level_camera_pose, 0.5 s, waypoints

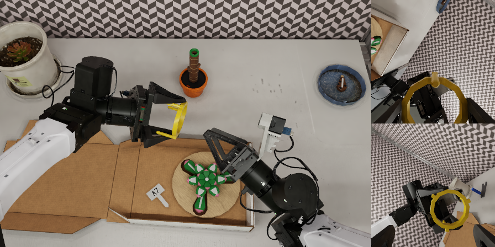R 53 607 287, -72 -21 66, 17 87 46, 93. L -22 631 341, 95 29 5, 21 -79 58, 76. Camera 851, 0 89 46, 100 0 0
R513652322428479566517587546093 L494658335595529505521421558076

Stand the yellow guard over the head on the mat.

L496649335597523507517415550060
